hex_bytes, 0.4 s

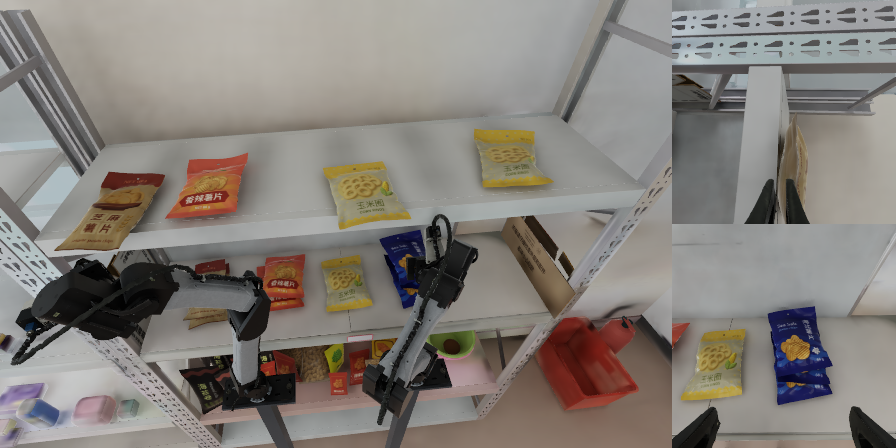R 227 745 631, -7 53 85, 100 -1 9, 93. L -509 509 434, -67 7 74, -6 -100 5, 10. Camera 1068, -2 69 73, 100 3 0

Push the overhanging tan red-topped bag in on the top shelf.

80080080080080080000078989988381387D7FBE54
